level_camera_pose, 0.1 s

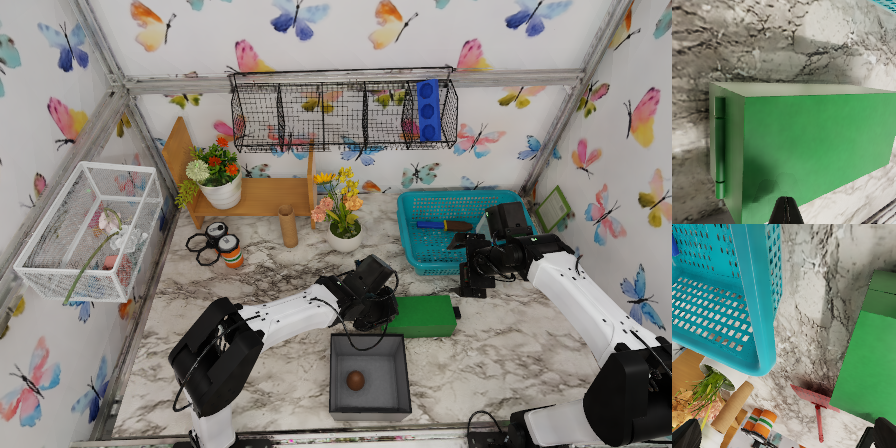R 261 717 477, -36 83 41, -2 44 -90, 91. L 117 795 401, 55 80 23, 81 -58 10, 0. Camera 886, -1 76 65, 100 1 0
R565679369464583541498544410091 L529699350555580523581442510000

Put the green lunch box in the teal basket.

R561685359460585535493535407092 L528692352563573526575434503000
